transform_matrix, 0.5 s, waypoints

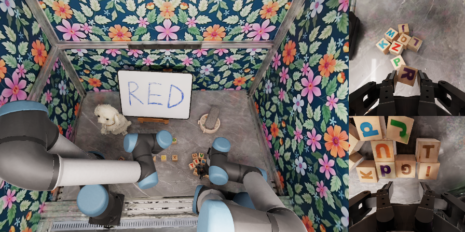R 163 -187 37, -26 10 -96, -34 -94 0, 46. L 233 180 95, -2 51 -86, 100 4 0, 34. Camera -152 -16 1115, 55 1 -84, 5 -100 2
right matrix: 0.903 -0.344 -0.259 0.163 -0.330 -0.939 0.095 -0.187 -0.276 -0.001 -0.961 0.037; gripper: 0.046
left matrix: -0.032 0.999 -0.017 0.233 0.857 0.036 0.514 0.180 0.514 0.002 -0.858 0.095; gripper: 0.034

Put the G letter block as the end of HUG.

right matrix: 0.906 -0.347 -0.243 0.188 -0.335 -0.938 0.092 -0.196 -0.260 -0.002 -0.966 0.029
left matrix: -0.320 0.926 -0.202 0.381 0.784 0.378 0.493 0.112 0.532 -0.001 -0.847 0.065; gripper: 0.000
